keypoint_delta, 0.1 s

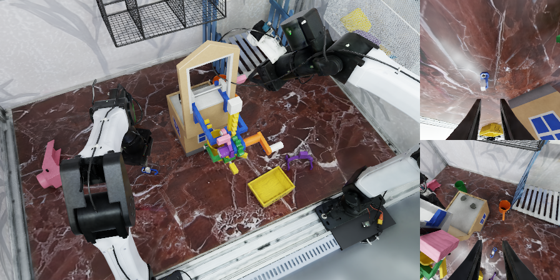R 121 583 546, -56 70 44, 65 4 76, 34. L -187 790 411, 15 99 4, 22 -8 97, 32. Camera 857, 0 86 51, 100 0 0

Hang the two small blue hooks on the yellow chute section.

R493537521525531477544541470 L497502496496505490496498481
